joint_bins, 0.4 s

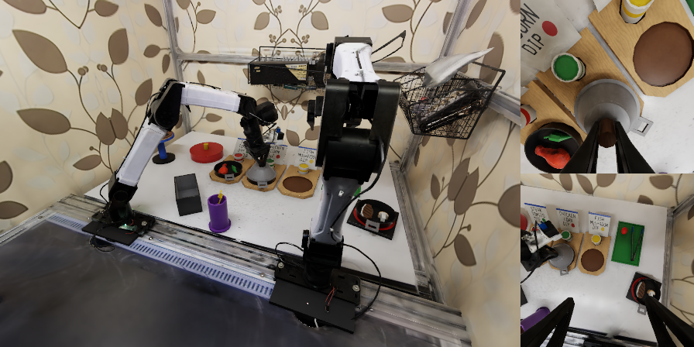R joints 8 77 89 -70 -1 -2, 312 -261 286, 53 9 -84, 17 -98 0, 93. L joints -42 128 113 -59 0 0, 381 -23 86, 20 -17 -97, -65 -76 0, 21. Camera -390 -300 533, 80 29 -52, 34 -94 0

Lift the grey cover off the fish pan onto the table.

128 128 128 128 128 128 255 129 117 144 101 128 127 29
